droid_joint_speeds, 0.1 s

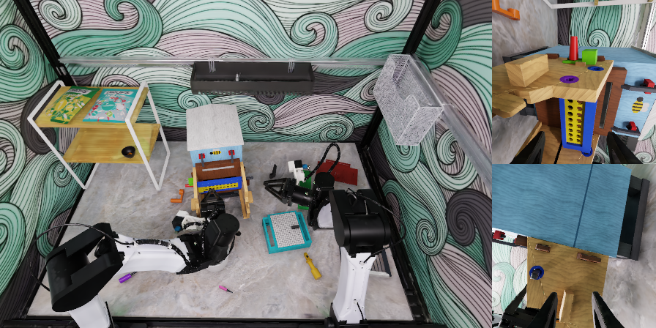R joints 3 120 48 63 -65 66, 421 -131 133, 37 93 -5, 26 -16 -95, 34. L joints -57 102 50 25 -64 -115, 342 40 168, 97 14 -19, 18 3 98, 61. Camera -124 -68 885, 65 1 -76, 1 -100 0

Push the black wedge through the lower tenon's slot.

[0.04, -0.14, 0.03, -0.32, 0.42, -0.65, 0.63, 0.00, 0.00, 0.00, 0.00, 0.00, 0.00, 0.34]
